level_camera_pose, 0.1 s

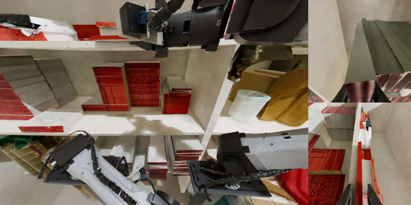R -54 -38 288, -90 2 43, -2 -100 1, 25. L -168 521 260, -20 1 98, 0 100 -1, 36. Camera 763, 0 49 87, 100 0 0
R486491322410502543498400501025 L458630315480501598500600499036

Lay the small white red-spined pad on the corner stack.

R486490322407501536499400500025 L458630315480501598500600499000
